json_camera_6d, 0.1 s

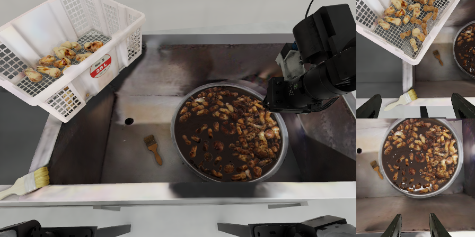R 233 -35 458, -3 16 99, 100 6 2, 36. L -358 -74 310, -1 -1 100, 100 -1 1, 92. Camera 552, 1 -47 -88
{"right": {"position": [0.233, -0.035, 0.458], "rotation": [0.051, -0.986, 0.161, 0.998, 0.056, 0.024], "gripper": 0.036}, "left": {"position": [-0.358, -0.074, 0.310], "rotation": [-0.007, -1.000, -0.009, 1.000, -0.007, 0.014], "gripper": 0.092}}

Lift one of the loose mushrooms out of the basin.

{"right": {"position": [0.215, -0.028, 0.485], "rotation": [0.102, -0.979, 0.179, 0.995, 0.104, 0.001], "gripper": 0.036}, "left": {"position": [-0.358, -0.074, 0.310], "rotation": [-0.007, -1.000, -0.009, 1.000, -0.007, 0.014], "gripper": 0.092}}
